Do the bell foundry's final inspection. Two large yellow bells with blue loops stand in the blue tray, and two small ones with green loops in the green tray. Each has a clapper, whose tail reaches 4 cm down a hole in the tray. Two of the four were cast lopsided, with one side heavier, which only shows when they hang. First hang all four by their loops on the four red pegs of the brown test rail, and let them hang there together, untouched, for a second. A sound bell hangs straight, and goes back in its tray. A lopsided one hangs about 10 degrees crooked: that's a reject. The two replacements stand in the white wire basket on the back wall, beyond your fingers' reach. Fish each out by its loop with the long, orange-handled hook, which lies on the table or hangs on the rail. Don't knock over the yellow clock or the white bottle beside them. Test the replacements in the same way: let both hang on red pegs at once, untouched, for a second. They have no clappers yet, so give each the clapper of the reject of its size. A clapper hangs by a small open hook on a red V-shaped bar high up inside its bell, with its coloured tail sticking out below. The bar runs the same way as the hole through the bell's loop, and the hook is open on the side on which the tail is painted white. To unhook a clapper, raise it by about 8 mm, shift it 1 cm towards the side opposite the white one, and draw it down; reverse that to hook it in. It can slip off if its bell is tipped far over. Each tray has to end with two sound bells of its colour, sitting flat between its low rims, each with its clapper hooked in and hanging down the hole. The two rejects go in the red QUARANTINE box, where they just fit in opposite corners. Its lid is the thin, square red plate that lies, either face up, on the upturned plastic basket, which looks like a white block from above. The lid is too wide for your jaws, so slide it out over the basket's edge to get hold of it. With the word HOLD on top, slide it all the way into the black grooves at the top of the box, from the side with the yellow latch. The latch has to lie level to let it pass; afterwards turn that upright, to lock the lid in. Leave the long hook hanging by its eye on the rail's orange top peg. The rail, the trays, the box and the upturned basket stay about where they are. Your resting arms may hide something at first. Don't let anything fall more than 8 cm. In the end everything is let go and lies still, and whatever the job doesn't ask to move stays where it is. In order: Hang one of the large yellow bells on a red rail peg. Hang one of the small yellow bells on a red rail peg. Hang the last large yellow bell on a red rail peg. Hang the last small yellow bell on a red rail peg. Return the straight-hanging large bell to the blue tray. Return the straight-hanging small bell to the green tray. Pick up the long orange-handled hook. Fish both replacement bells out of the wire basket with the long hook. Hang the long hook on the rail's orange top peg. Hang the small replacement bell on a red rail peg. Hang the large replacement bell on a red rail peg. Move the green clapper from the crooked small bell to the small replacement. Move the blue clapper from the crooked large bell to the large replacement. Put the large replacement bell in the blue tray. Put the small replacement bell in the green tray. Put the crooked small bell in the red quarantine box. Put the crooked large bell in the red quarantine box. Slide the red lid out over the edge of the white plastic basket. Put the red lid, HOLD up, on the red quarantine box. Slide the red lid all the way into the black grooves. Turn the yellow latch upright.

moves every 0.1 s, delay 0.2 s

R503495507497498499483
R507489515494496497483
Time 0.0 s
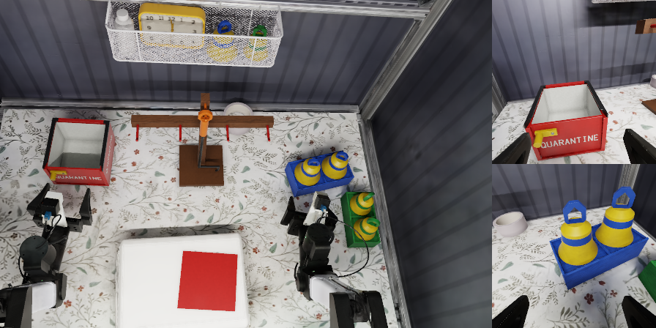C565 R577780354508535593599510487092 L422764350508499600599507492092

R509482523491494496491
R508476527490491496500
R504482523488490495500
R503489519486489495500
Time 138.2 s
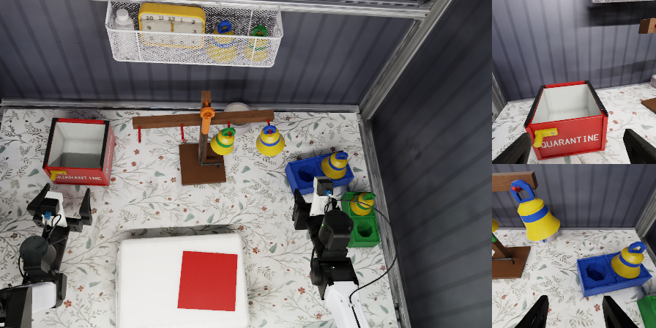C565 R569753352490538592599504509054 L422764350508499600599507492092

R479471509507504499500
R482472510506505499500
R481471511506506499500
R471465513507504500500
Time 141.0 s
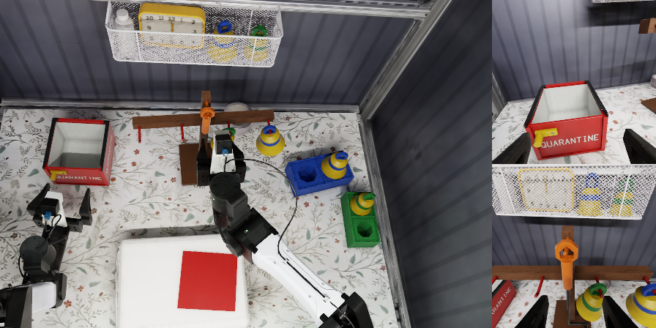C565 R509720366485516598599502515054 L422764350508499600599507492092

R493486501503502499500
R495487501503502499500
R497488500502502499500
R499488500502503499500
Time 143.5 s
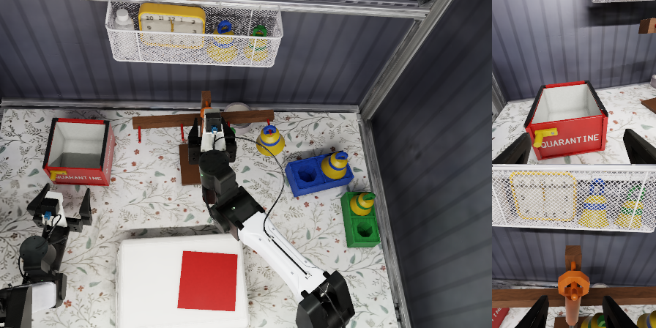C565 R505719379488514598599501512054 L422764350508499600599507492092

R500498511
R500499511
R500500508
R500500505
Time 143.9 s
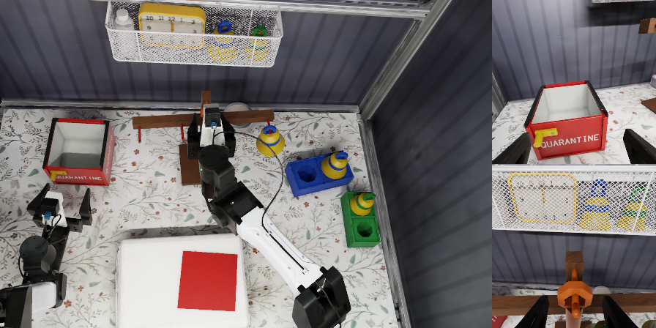C565 R505719381488514598599501512054 L422764350508499600599507492092

R500499503
R501498502
R501498502
R501498502
R501498502
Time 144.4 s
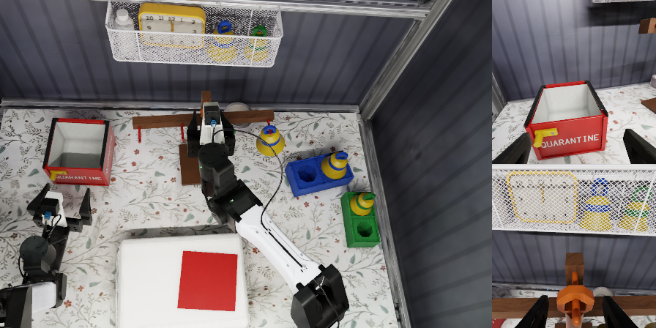C565 R505719382488514598599501512054 L422764350508499600599507492092

R501498501
hold
hold
hold
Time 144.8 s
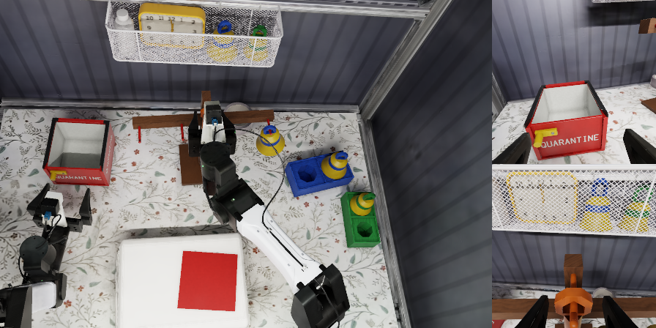C565 R505719383487514598599501513054 L422764350508499600599507492092

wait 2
R499498501
R499497502
R498498502
R498501502
R499505501499500498460
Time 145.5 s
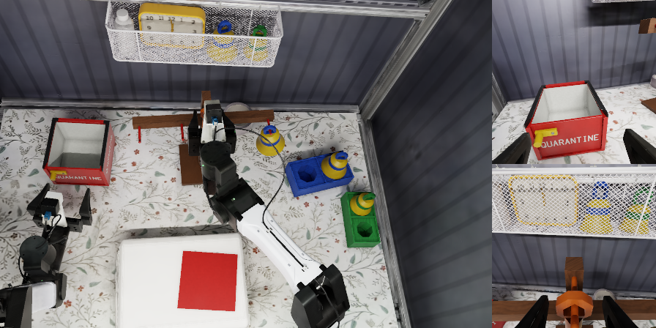C565 R505717383486512598599502514054 L422764350508499600599507492092

R499506501499500498460
R499506501499500499465
R499506501499500499470
R499506501499500499470
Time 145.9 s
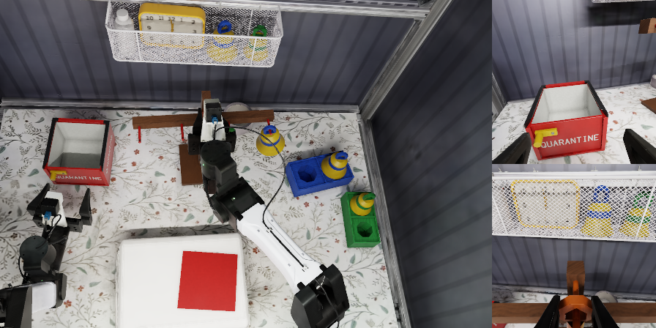C565 R504717383486512598599502514031 L422764350508499600599507492092

R500506501499500499470
R500503501
R500499501
R499496501
R500493500
R500494499
R501494499
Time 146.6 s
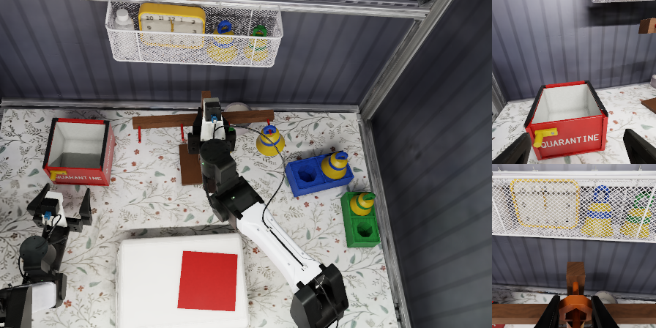C565 R504717384486513598599501514031 L422764350508499600599507492092

R501494499
R501494499
R501494499
R500494499
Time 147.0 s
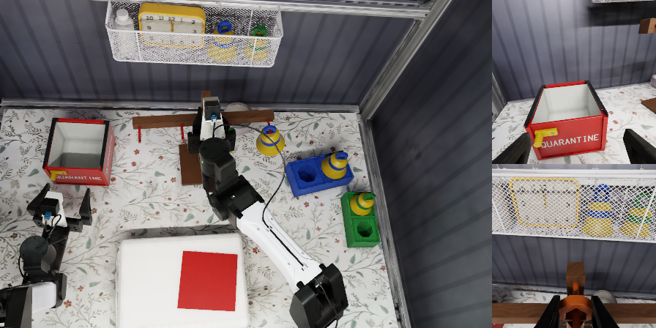C565 R504717384486514598599500514031 L422764350508499600599507492092

R500494499
R500494499
R501494499
R501494499
R500494499
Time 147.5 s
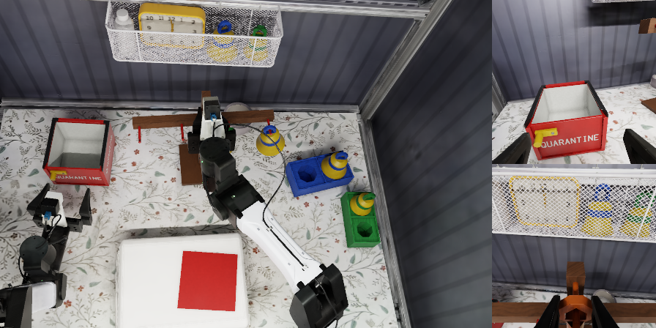C565 R504717383486515598599500514031 L422764350508499600599507492092

R500494499
R500494499
R501495500
R501496499
R501496499
R500497499
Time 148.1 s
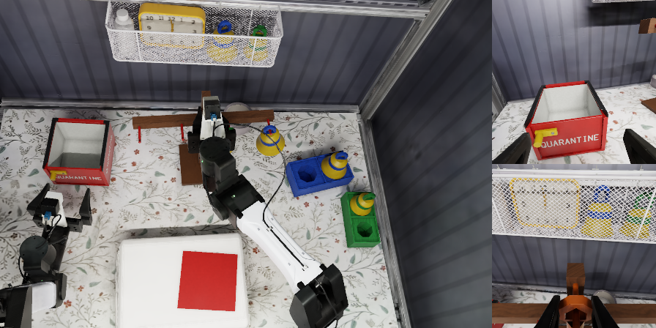C565 R504716383486514598599500514031 L422764350508499600599506492092

R500497499
R501497499
R501497499
R501497499
R500497499
R500498499
R500498499
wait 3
R500498496
R498498492
R499498489
R499500487
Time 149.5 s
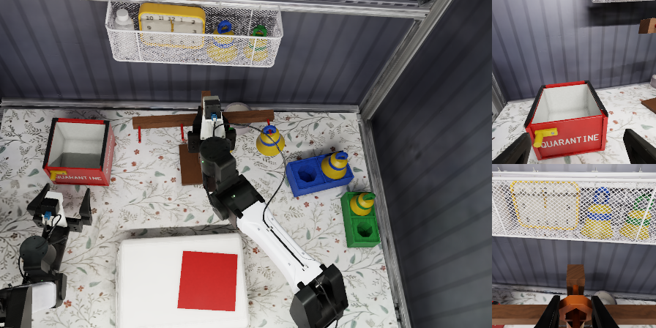C565 R504715383486513598599501514031 L422764350508499600599507492092

R499503487
R500506489
R501507489
R501507489
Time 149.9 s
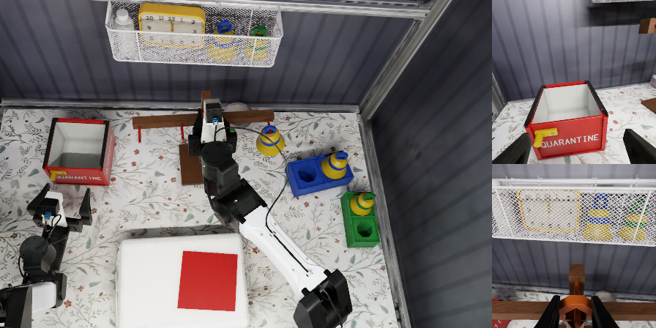C565 R504713380485512598599501515031 L422764350508499600599507492092

R500505488
R500504488
R501504488
R501505489
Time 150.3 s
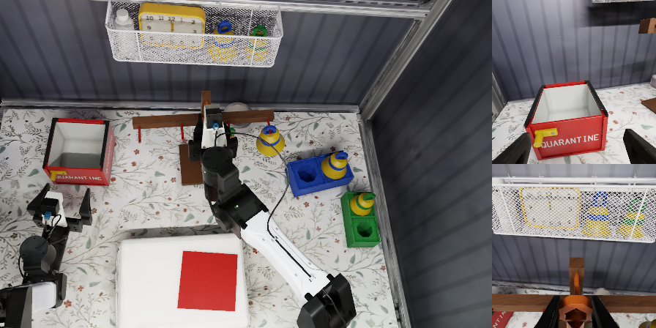C565 R505713377485512598599501515031 L422764350508499600599507492092

R503504477
R503504466
R514487463500502500490
R524467468501503501490
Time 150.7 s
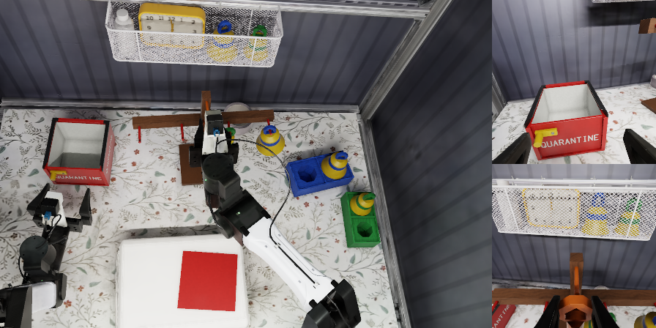C565 R506714371484513598599500516031 L422764350508499600599507492092

R536453478502505502490
R540452483501506501490
R543466489498509504490
R543483490494510507490
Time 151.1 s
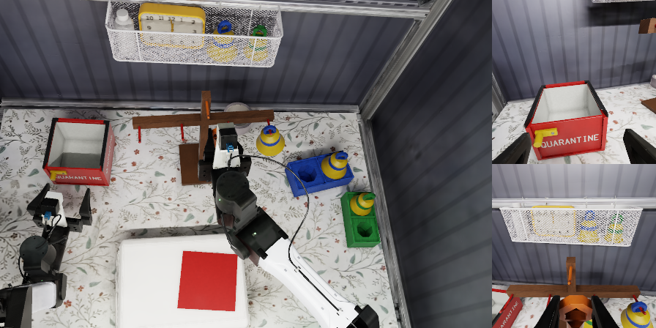C565 R514697361485506599599505515031 L422764350508499600599507492092

R535501493491509507490
R532520495488510510490
R532531496487512514490
R535540496486514518490
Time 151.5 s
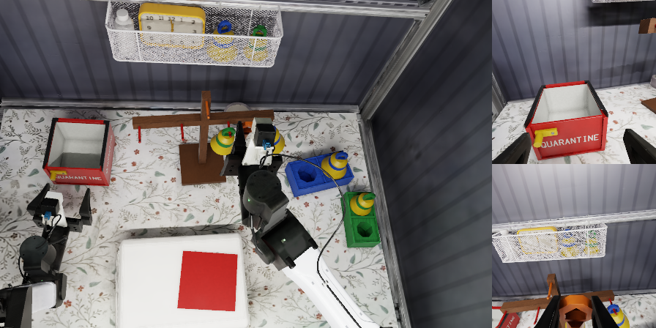C565 R526689358493507600599514506031 L422764350508499600599506492092

R537546495486516519490
R537549495485516520490
R536549495485516521490
R537548495485516521490
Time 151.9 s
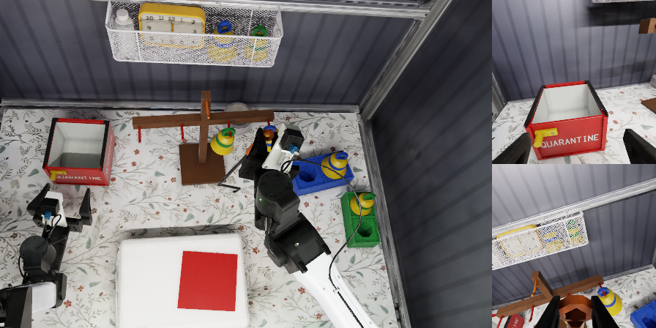C565 R537696357503516599594532492031 L422764350508499600599506492092

R537548493486516521490
R536549492485516521490
R534550492485515521490
R532549492485514522490
